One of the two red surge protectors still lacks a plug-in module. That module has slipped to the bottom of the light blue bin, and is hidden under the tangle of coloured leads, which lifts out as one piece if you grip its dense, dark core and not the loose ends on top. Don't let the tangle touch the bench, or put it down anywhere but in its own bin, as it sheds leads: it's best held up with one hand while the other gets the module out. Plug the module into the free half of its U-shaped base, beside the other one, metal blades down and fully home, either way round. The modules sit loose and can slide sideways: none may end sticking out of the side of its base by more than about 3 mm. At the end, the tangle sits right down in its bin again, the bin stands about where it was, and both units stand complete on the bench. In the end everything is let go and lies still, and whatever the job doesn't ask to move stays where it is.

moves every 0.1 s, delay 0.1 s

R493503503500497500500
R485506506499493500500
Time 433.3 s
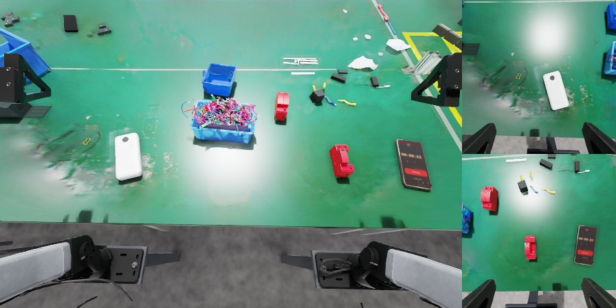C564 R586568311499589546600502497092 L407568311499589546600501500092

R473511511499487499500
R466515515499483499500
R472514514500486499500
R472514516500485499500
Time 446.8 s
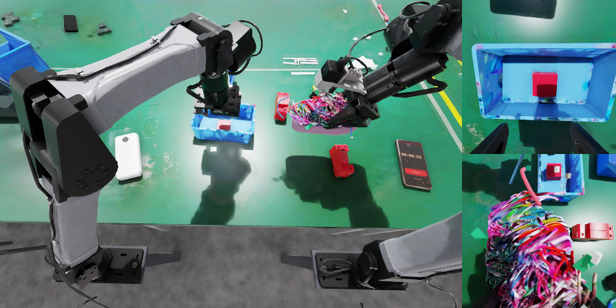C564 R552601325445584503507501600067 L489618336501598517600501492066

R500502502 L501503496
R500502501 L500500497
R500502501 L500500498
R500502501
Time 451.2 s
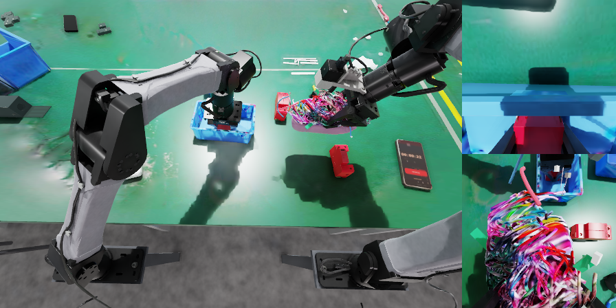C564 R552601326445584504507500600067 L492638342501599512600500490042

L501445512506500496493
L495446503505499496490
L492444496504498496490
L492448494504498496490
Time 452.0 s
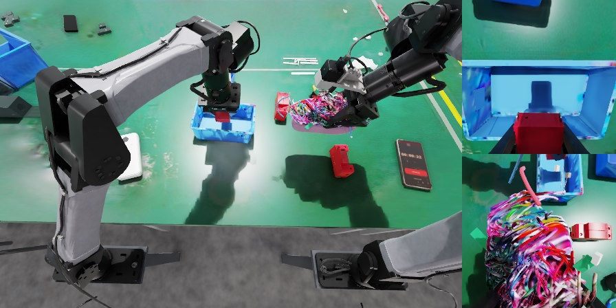C564 R552601325445584504507500600067 L491621338506599514600494495042

R486500505 L498471468500484486490
R482500507 L498476466499484486490
R471500511 L500473464499483485490
R464498516 L503470464500483483490
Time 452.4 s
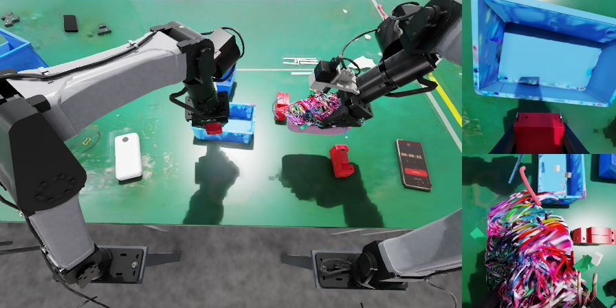C564 R549602326446584502506502600067 L486618327511599509599488510042

R463497519503502501490 L503472465500483484490
R461494522504503501490 L504474471500483484490
R460492525505504501490 L505476479499483485490
R457490527505504501490 L505478482498484485490
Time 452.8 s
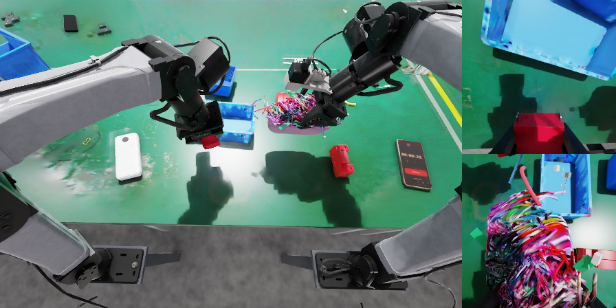C564 R537605327446584499505505600067 L485615315520598507595479525042

R455491527505503501490 L506480488497484486490
R455491528505504501490 L506480492496484486490
R456491528505504501490 L506480496496484486490
R456490527506504501490 L505481497495484486490
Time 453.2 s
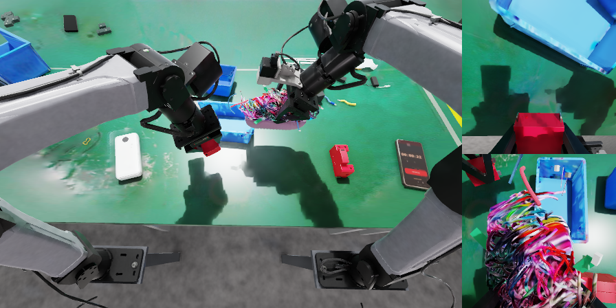C564 R523605332447585498505506600067 L485615310527596505588474539042

R455490527506503502490 L504481497495484486490
R454490527506503502490 L503480499495484486490
R454490527506503502490 L503480498494484486490
R454490527506503502490 L504480498494484486490
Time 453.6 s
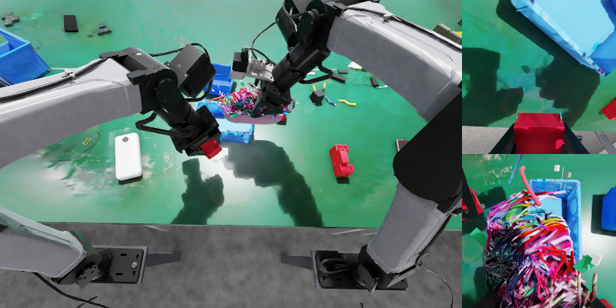C564 R509606336447585498505506600067 L486615309534594501579471553042

R454490526505503502490 L504480498494484486490
R457499523505503502490 L504480497492483486490
R462509519504503502490 L504479497491482485490
R474510513503503501490 L504479498493485486490
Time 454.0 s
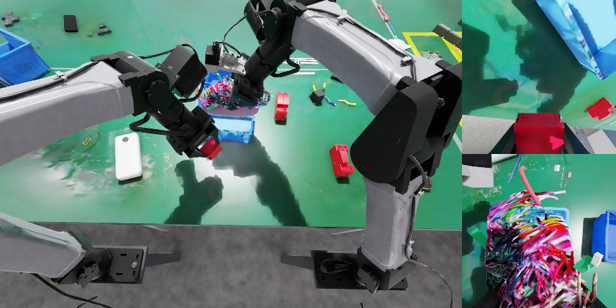C564 R495608342447585499505504600067 L486614308541591498568470567042

R482516515505503502490 L504479497492485486490
R488518517507503503490 L505479497491485485490
R491513517508502504490 L504480497493487487490
R493514514508502503490 L504480497492486486490
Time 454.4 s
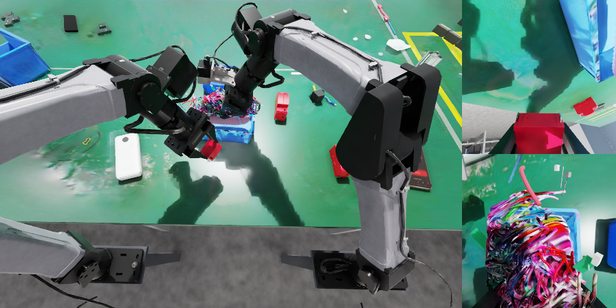C564 R491618342449586497507508599067 L486614307549587495555473579042

R492511514509501504490 L505479497491485486490
R493506513508501504490 L504479498493487487490
R493502512508501504490 L504478498492487487490
R492498513509501505490 L505478498492488487490
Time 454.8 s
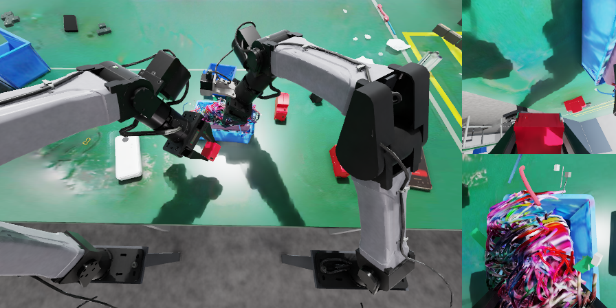C564 R492626341449586497507508599067 L486614306556583493542478588042

R493500511509501505490 L504479497492489488490
R494494511508501504490 L504480498495492490490
R493489512509501505490 L504480498497493491490
R493490511508501504490 L504480499499494492490
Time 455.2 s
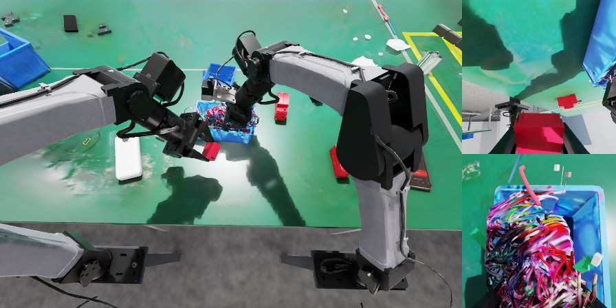C564 R492631341449586497507508599067 L486614305561579492533484593042

R494493510508501504490 L503480499499495492490
R494495509507501504490 L502480499499495492490
R495498509507501503490 L502481499499495492490
R495499508506501503490 L502481499499496493490
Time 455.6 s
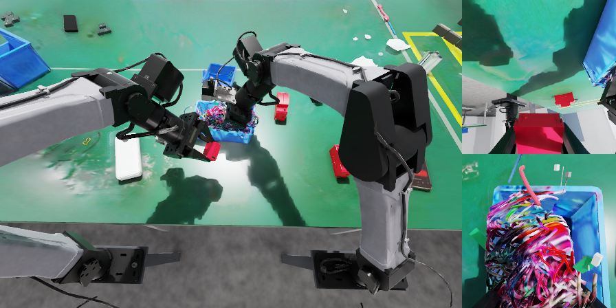C564 R492631341448585499508506600067 L486613305564577492529487595042

R495498508506500503490 L503480500500497493490
R495498508506500502490 L502481500501498494490
R495498507505500502490 L502481501502498494490
R495498507505500502490 L502481500502498494490
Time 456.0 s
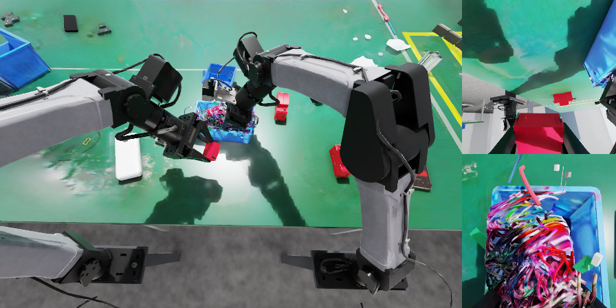C564 R492631341447585500508505600067 L486613305565575491526488596042

R495498507505500502490 L502484500502499495490
R495498507505500502490 L502490500501500497490
R496497507505500502490 L501497500
R496498507504500502490
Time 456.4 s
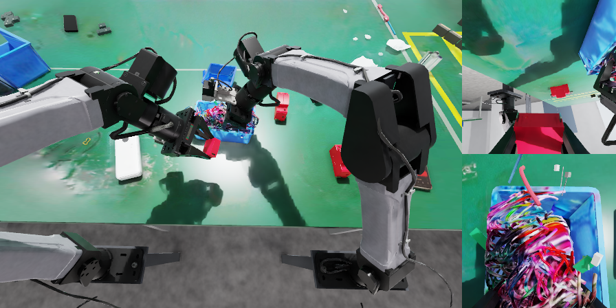C564 R492631341447585501508504600067 L487608305569573493525485596042

R495498507504500501490
R496498507504500501490
R496498507504500501490
R496498507504500501490
R496497506504500501490
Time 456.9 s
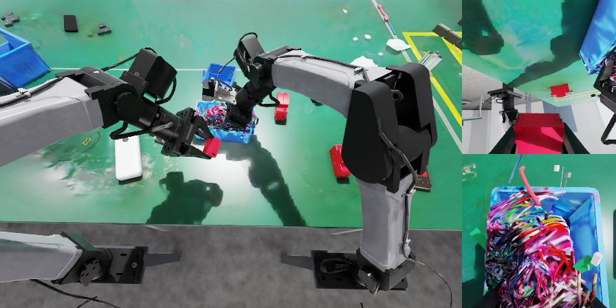C564 R492631342447585501508504600067 L487608305569572493525485596042

R496498506503500501490
R497498505
R499498503
hold
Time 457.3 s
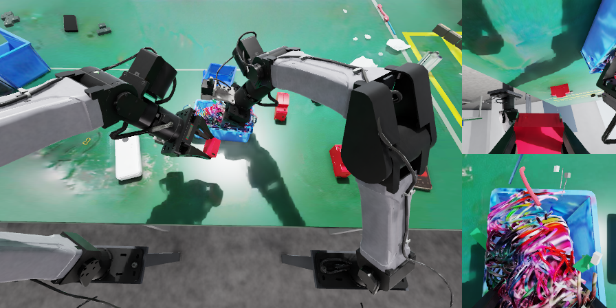C564 R490631343446584504508501600067 L487608305569572493525485596042

R502500499
R503501495497500499490
R503501494497500499490
R503500494497500499490
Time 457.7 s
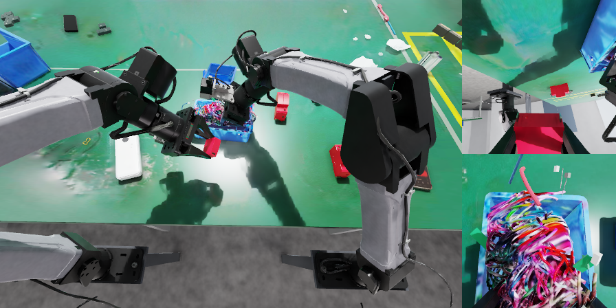C564 R490631345445583506509498600067 L487608305569572494525485596042

R503500494497499499490 L499502500
R503500494497500499490 L499502500
R503500495497500499490 L500502500
R503500495
R502500496
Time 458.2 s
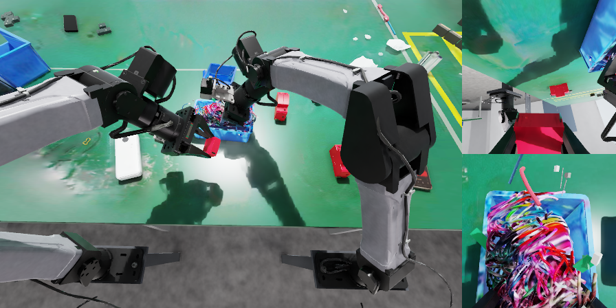C564 R490631344445584506509499600067 L487608305569572494525485596042

R501499497
R501499498
R501499498
R500499498
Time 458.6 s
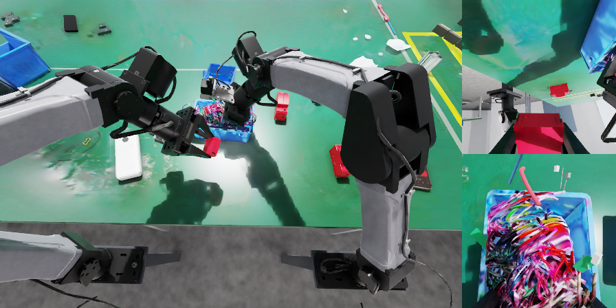C564 R490631344446584505508499600067 L487608305569572494525485596042

R500499499
R500498499
hold
R499498500
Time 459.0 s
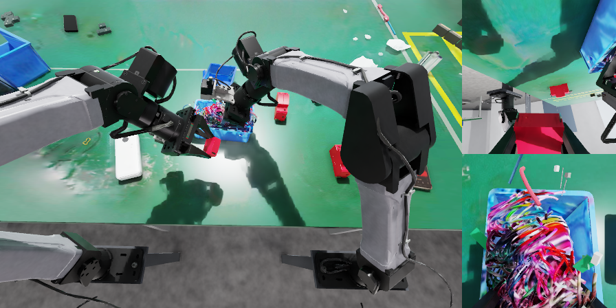C564 R490631343446584504508500600067 L487608305569572494525485596042

R499498500
R499498501500499501514
R499498501500499501511
R502487501501499501507
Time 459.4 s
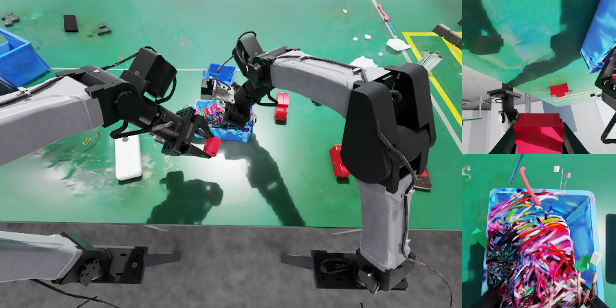C564 R490630343446584504508501600073 L487608305569572494525485596042

R506478499
R511461497
R516446495
R518437482504502501500
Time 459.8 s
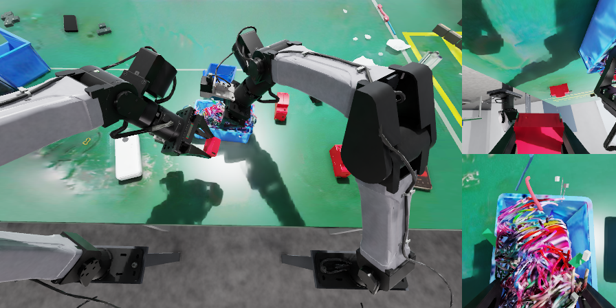C564 R491627342446584502507503600077 L487608305569572494525485596042

R518434468507504502500
R515447458507505502500
R512464458506506501500
R506479462506507500500
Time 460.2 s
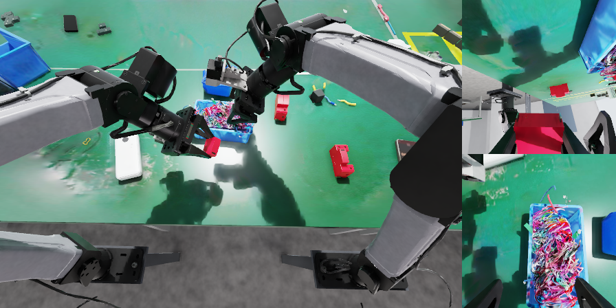C564 R497607332443582506509499600077 L487608305569572494525485596042

R503492478506506499500
R503489483508508499500
R504483484510509500500
R505480476511509500500
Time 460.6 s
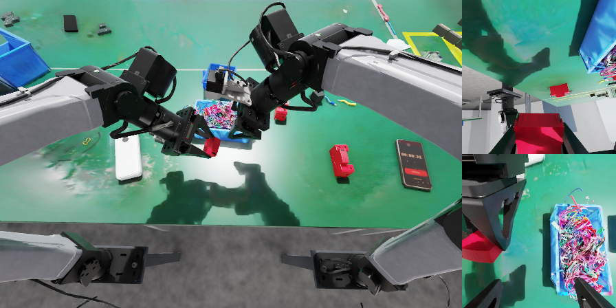C564 R498603319443582506510500599077 L487608305569572494525485596042

R504480484511508500500
R504481488511509501500
R504486492510509500500
R505491489509509499500
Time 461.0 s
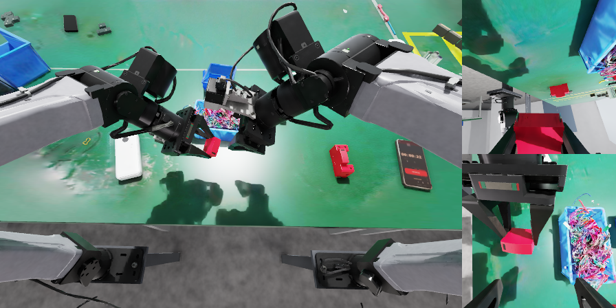C564 R499597309443581511513495599077 L487608305569572494525485596042

R504488491509508500500
R505489495509508501500
R504491500509508501500
R501497503508508500500
